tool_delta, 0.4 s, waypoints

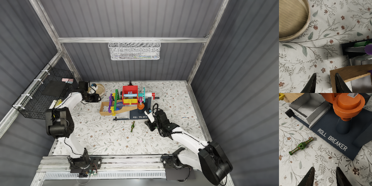R 55 802 372, -55 67 50, 74 12 66, 36. L -352 783 563, 27 86 44, 96 -23 -16, 30. Camera 894, -1 78 63, 100 1 0

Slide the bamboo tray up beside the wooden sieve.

R505492501500498489501 L498476503506499492499
